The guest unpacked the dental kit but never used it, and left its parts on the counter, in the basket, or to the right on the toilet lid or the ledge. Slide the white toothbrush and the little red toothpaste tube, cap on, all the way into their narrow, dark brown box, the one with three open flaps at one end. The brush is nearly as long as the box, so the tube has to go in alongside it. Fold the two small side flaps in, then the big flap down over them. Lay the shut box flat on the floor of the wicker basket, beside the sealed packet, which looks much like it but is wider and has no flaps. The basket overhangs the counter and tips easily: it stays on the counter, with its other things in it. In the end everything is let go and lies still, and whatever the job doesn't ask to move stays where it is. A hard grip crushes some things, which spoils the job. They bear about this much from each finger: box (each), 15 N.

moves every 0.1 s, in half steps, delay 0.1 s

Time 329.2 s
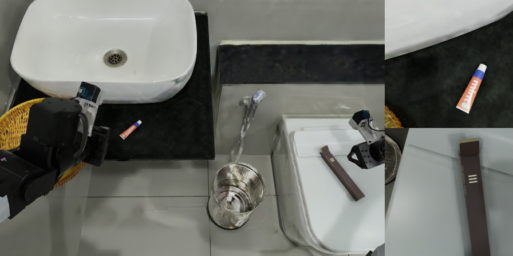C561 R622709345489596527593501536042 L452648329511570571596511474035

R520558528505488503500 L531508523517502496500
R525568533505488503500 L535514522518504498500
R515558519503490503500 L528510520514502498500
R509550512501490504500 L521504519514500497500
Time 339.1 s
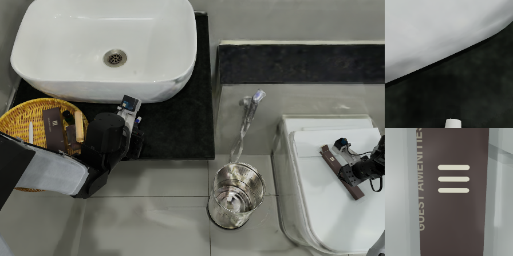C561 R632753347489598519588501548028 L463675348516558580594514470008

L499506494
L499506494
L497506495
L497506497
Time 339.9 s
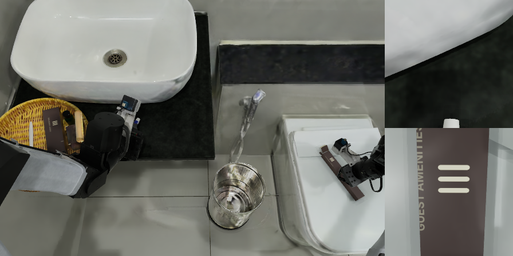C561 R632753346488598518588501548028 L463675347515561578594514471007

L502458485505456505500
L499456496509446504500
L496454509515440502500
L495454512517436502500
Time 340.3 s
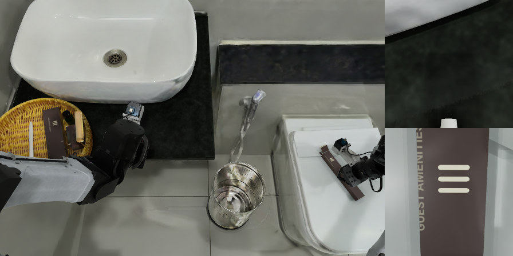C561 R632753346488598518588501548028 L463675340497566575597520485007

L496456517521436501500
L497456521525434500500
L497460519527434499500
L498462517527434499500
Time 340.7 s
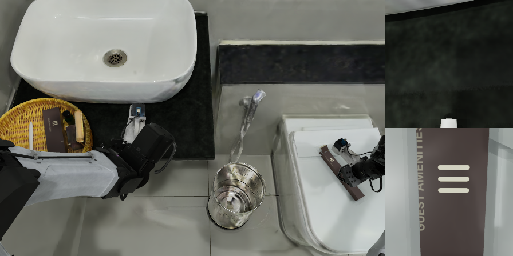C561 R632753346488598518588501548028 L463675337472566570595528511007

L500468516526440497500
L502474518526448497500
L504476517526458496500
L507482519525470494500
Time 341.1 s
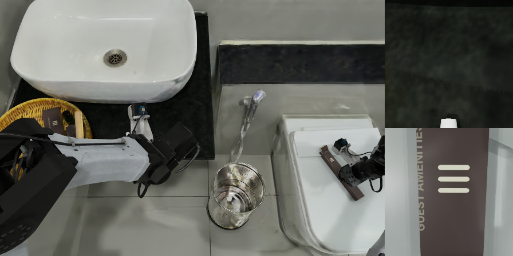C561 R632753346488598518588502548028 L462675336451562561587533537007

L513488519525478492500
L518494522522484490500
L525498527521488486500
L527496526519492485500
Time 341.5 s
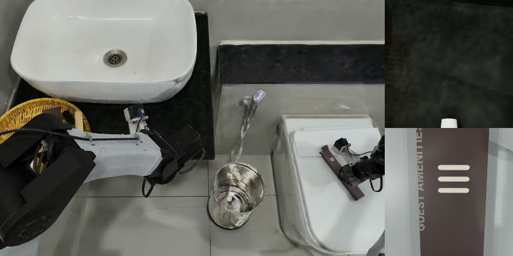C561 R632752346488598519588501548028 L459675335441558557581536547007

L530496528518496483500
L530498528516498483500
L532498529516498483500
L532498529514500484500
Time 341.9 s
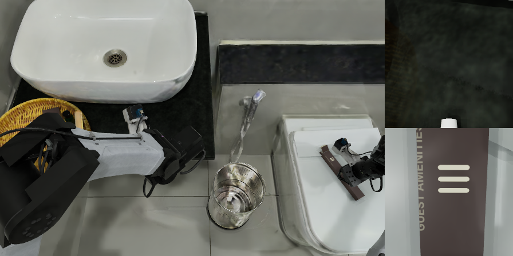C561 R632752346488598519588501548028 L459675335440557556579535550007

L532498527514500484500
L531498525514500482500
L528498522513500484500
L523498519511500485500
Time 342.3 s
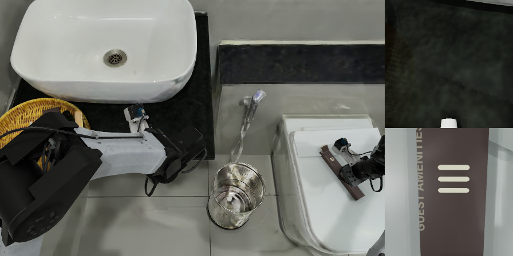C561 R632752346488598519588501548028 L460675336440556557579533551007

L518498514508500490500
L512498507504502493500
L507498502
hold
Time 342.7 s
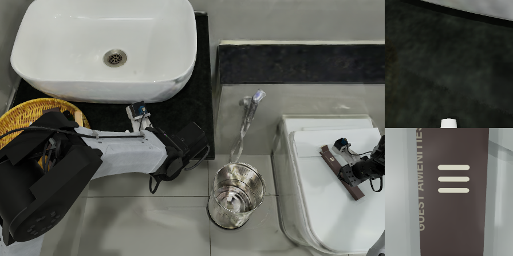C561 R632752346488598519588501548028 L463675338443557560581527552007

hold
L497500497
L497500497
L497498497
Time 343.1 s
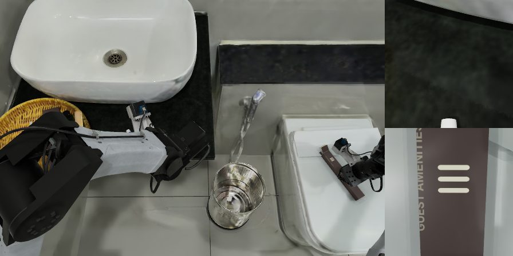C561 R632752346488598519588501548028 L463675339444557560581526552007

L497498495
L497498495
L497498497
L497498497
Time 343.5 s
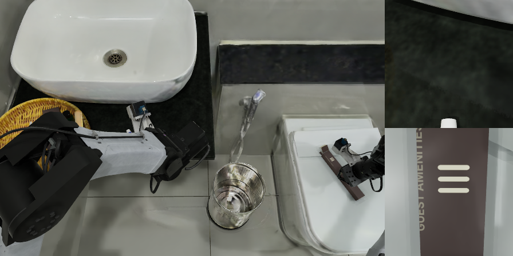C561 R632752346488598519588501548028 L463675339444557560582525552007

hold
L498498499499500502525
L498498499499500502525
L498496500501498504514
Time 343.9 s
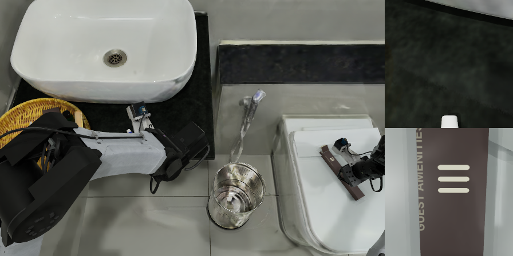C561 R632752346488598519588501548028 L463675338444557560582526552024

hold
hold
hold
R500490500 L500490502
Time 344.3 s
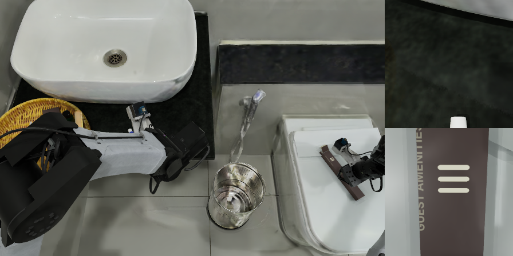C561 R632752346488598519588501548028 L463675338444557560582526552031

R500478500 L500482502
R500448500 L499474504
R499424502 L499466504
R500434502 L498466507
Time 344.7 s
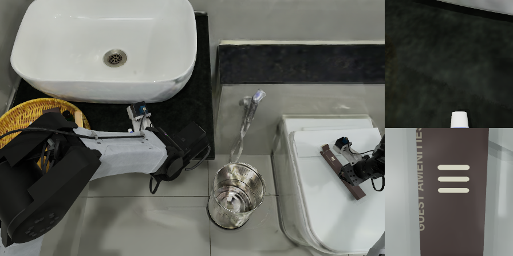C561 R632748346488598518588502548028 L463675337443558558581528551031

R488436501500496500500 L500462508508500498500
R469442491498494500500 L501456512510500498500
R452440483495492503500 L502452514510500498500
R446432489497490503500 L501448512510498499500
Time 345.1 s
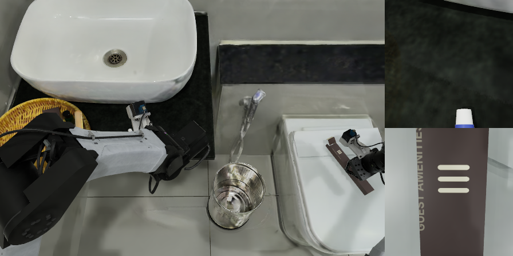C561 R630735345488598518587501549028 L463673337444559557582529550031

R446426497498488500500 L502444514510498499500
R443426496500488500500 L502442514510498499500
R457450494498492500500 L499446513512500499500
R454456491496492501500 L499444511512500499500
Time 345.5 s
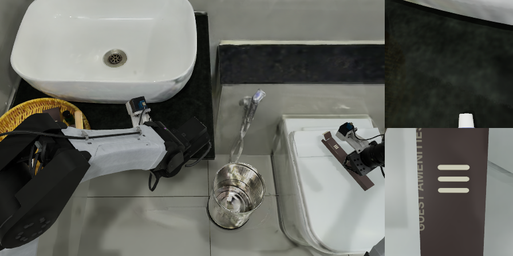C561 R624723346488597519585500553028 L463670337444560557581529550031

R450454488497492503500 L497440511510498499500
R438442485496490501500 L497436511510498499500
R452452491496492501500 L499442513510500499500
R453452495498494500500 L494440510510500499500
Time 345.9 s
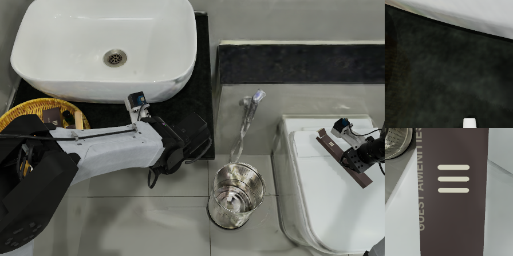C561 R616715344487598518582501558028 L463665337444560557582528550031

R450454490496494501500 L491438506508500500500
R437448481494492501500 L489434505508500498500
R450458488496494501500 L489442507508500498500
R450458490496494501500 L482446502506500499500
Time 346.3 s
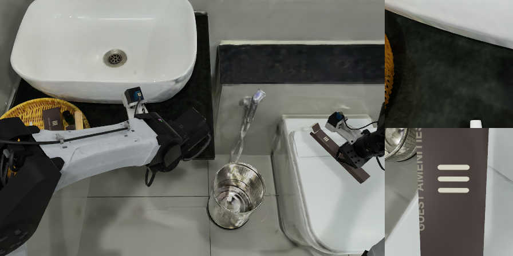C561 R609705344486597518579500562028 L463660336445560558582527550031

R447460485494494501500 L475450498503500497500
R435454479494494501500 L467450492503502495500
R447464485494494501500 L467458494
R445464485494496500500 L461466493501500498500
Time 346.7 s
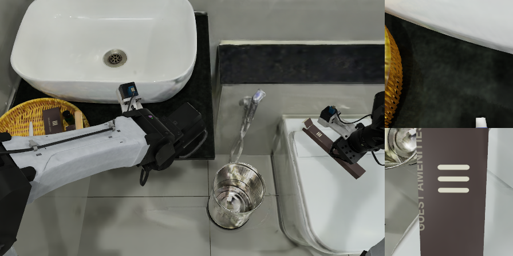C561 R599696344485597518575500566028 L461654334448563558584525548031

R443466486494496500500 L461472491500500498500
R431460480494494500500 L453472487497500497500
R445468485494494500500 L463472493
R447470485494496500500 L463470493501500496500
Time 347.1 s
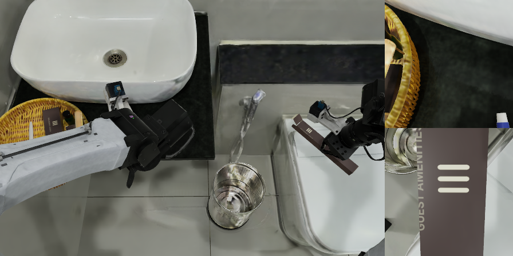C561 R591690343484597517572500569028 L457652332450566556585524547031

R442474482494496500500 L461474491499502496500
R431466480494496500500 L453474485497502497500
R442474484496496499500 L461474493
R443476486496498499500 L464474495501502498500
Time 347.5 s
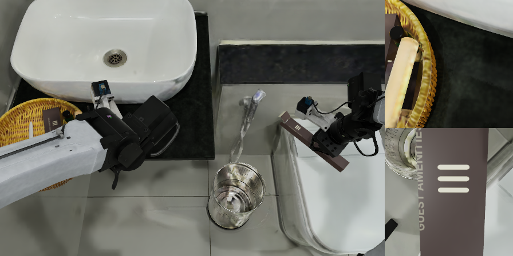C561 R580682342483597516568500573028 L452649329454570554586522545031

R440480484493498498500 L459478492499502496500
R430474483493496498500 L452478490497502495500
R443480486496496499500 L462476495
R444478491496498499500 L464478495499502496500
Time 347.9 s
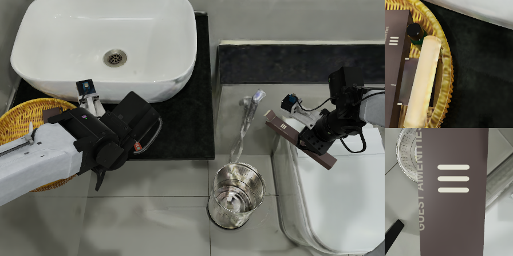C561 R571679340482597514565501576028 L447648327456573552587521544031

R439476495498498499500 L461484491497502497500
R427472496497498497500 L450484490497502497500
R440472501 L459482494
R441472505501500498500 L462484495499504496500
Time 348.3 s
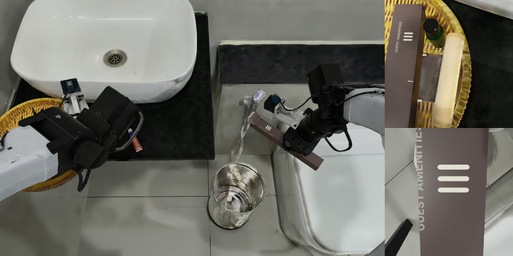C561 R560676338482598511562502579028 L442646324459577549588520542031

R439474503501500498500 L460488498497504497500
R424472503501498498500 L450488496497504495500
R439476503 L461488500
R439476505501500498500 L463488499499504496500
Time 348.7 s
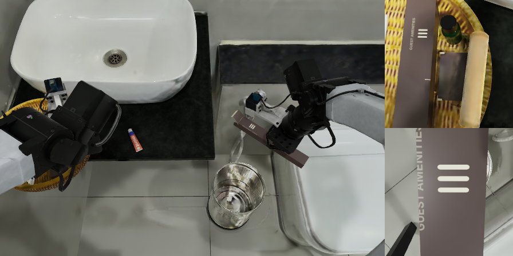C561 R549672337482598511559502581028 L436645323463580547590518541031

R437478504501500498500 L461492502499504494500
R423476505501498498500 L451494502496504493500
R435484504 L461492502
R439492503499498496500 L466492504499506496500
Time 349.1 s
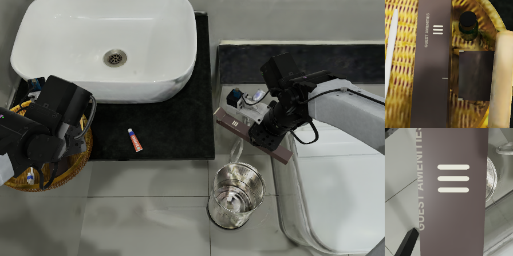C561 R536666337480597512555501584028 L429645322467584543591515539031

R436500500497500495500 L465496507499506494500
R424502501497498495500 L452500508499504494500
R436506500497498495500 L463496507501504496500
R438506499497500495500 L466496511501508496500
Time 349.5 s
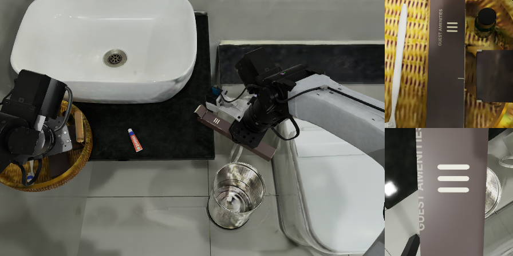C561 R527663336480597512552500585028 L425646321471587539592514538031

R434506500497500495500 L465496515501508496500
R420504504497498495500 L455498518500506494500
R434508500 L466496519503506497500
R440528499497498495500 L461500524503508495500
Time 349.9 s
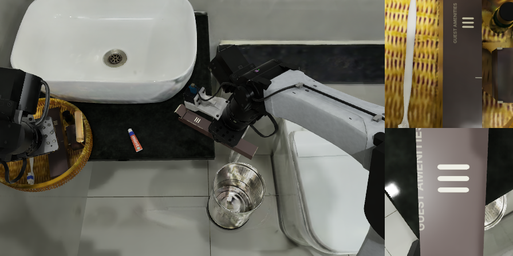C561 R515661336480597511549500587028 L419647320475590535593511536031

R444544500497500495500 L455504528502508493500
R452548504497500495500 L454502530503506495500
R464556505 L457500536505508495500
R478556512 L460496539505508495500
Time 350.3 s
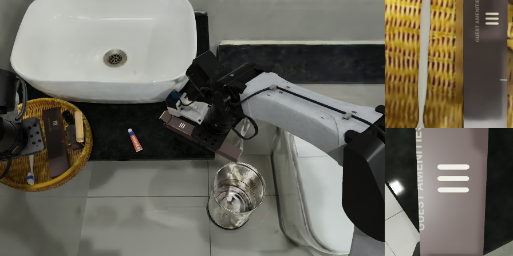C561 R508665334481598508547502588028 L414651320481594530594508534031

R486558516 L457492542507506496500
R491556513 L465488540510506499500
R494552508 L470488536511506501500
R494544508 L470486536511506501500
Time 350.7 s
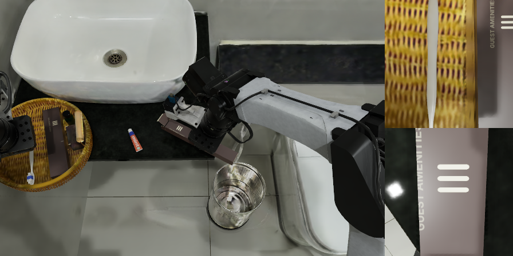C561 R507669334480598509548502588028 L409653321486595526595506532031

R494540508 L468486537511504501500
R496542507 L468486535511502501500
R495542505 L469488533511502501500
R497544505 L467488533511502503500
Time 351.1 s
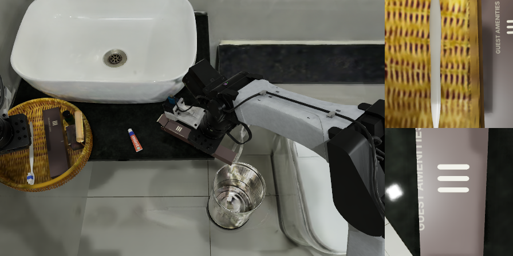C561 R506670335480597510548501588028 L407654323489596525595503530031

R497544505 L467488533509502504500
R497540505 L471486532512502505500
R497536505 L477484531512500505500
R499534502 L480482526512500505500
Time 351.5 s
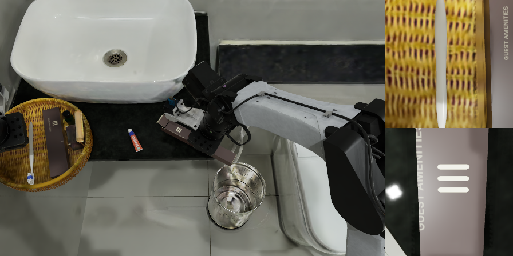C561 R506672335480597510548501588028 L405655324490597524596502529031

R499534502 L480482526512500505500
R499534502 L480482526512498507500
R499528502 L479484524512498507500
R498518500 L481486521510498506500
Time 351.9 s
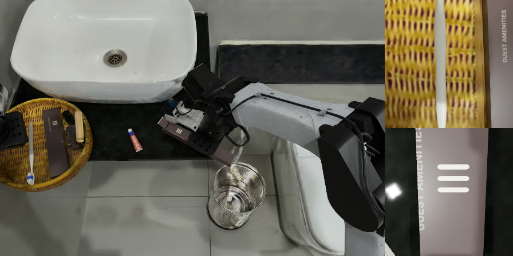C561 R506674335481598509548501588028 L405654324491596525596502529031

R496504501 L486488516508498506500
L490492511505500505500
L495498503
L498500500
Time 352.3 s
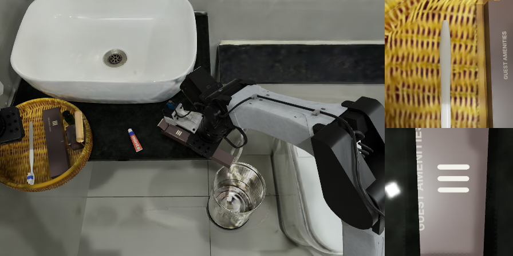C561 R506676335482598509548501587028 L403653327489595529596502529031

hold
hold
hold
hold
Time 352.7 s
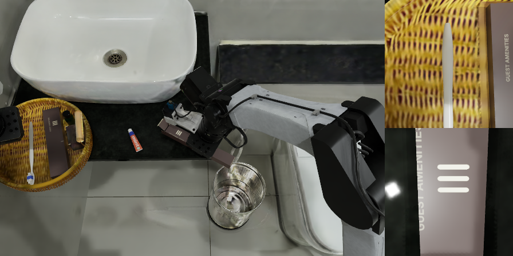C561 R506676335482598509549501587028 L402652327488595529596503529031

L501502498
L501502498
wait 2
R500500500500500500515
R500500500500500500515
R500498500500500500509
hold
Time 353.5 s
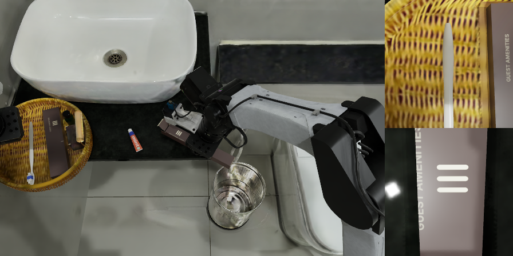C561 R506676335482598509549501587042 L402652327488595529596503530031

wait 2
R500482500 L501514498498500499500
R500466500 L501526496495500497500
R500448500 L501538496493500498500
R501436498 L501546496491500496500
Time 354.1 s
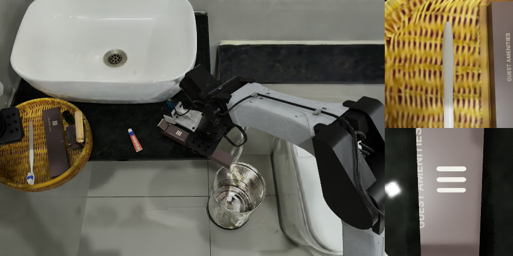C561 R506674336482598509549501587042 L402654327488595529596503529031

R503418495 L500544498491500496500
R505400495 L500540500493500498500
R505400495 L498532500
R486414485510512508500 L498534499495498497500
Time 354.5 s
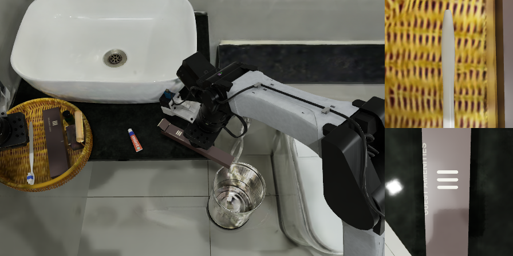C561 R505666337483598508549501587042 L403660326489596524596503529031

R469436475516522514500 L498536499495498497500
R453462469521530519500 L498540499495498497500
R442478474525536525500 L499540496495498497500
R437484489528542528500 L498534499
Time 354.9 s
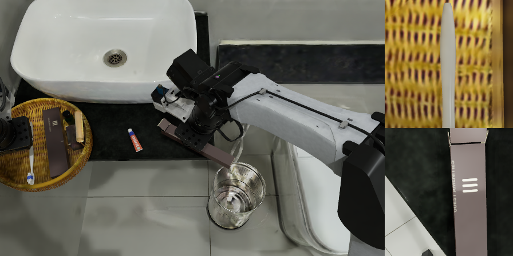C561 R500659331479597515555499584042 L403664326490597522596503529031

R432482501533546531500 L498530500
R431476505536548534500 L498528500
R429472506538548536500 L498528499
R435466510536546536500 L498528499
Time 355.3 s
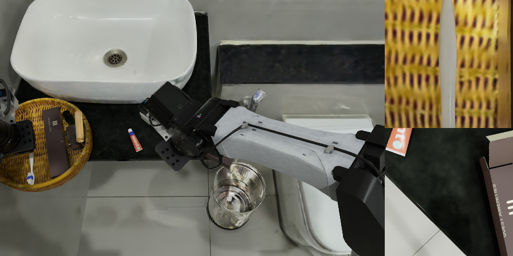C561 R490663326476593529568495573042 L403668326490597522596504529031

R442464515534544535500 L498526499
R453464518531538531500 L498522499
R472472520522530523500 L499518496
R482482517519526518500 L499516496
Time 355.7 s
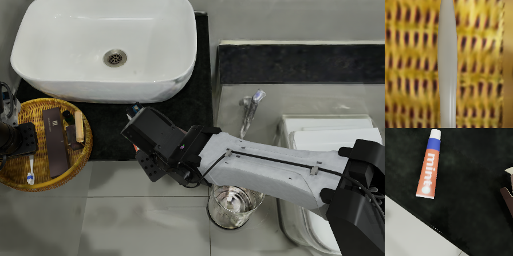C561 R480661325471584545579495561042 L403670327490597522596503529031

R485490514516522514500 L499516496
R484496508516520513500 L499516496
R484502504513518511500 L499516494
R487506505513518509500 L499516494
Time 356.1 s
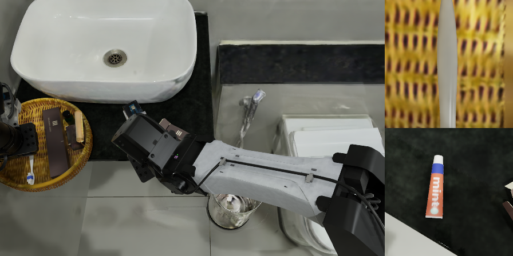C561 R477659325470580552584497553042 L402671327490597523596503529031

R489504507513516509500 L500516494
R489504507513516509500 L499516494
R494500508510512508500 L498516492
R498500509508510506500 L499514494
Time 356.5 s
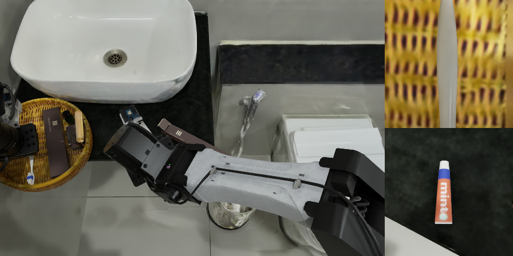C561 R474659324470577557587498549042 L402672327490597523596503529031

R503500512507508504500 L500512494
R505500511507506502500 L500512494
R504502509507506502500 L500512494
R504502509505506503500 L500510494
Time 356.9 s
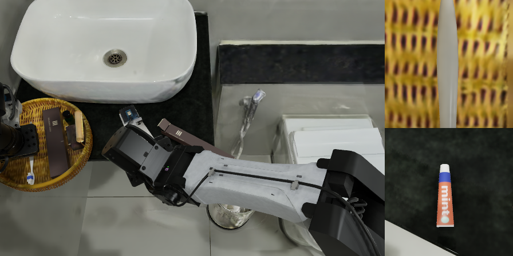C561 R474659324470576558588498547042 L402673327490597522596503529031

R504502507504504501500 L499506496
R501500504
hold
hold
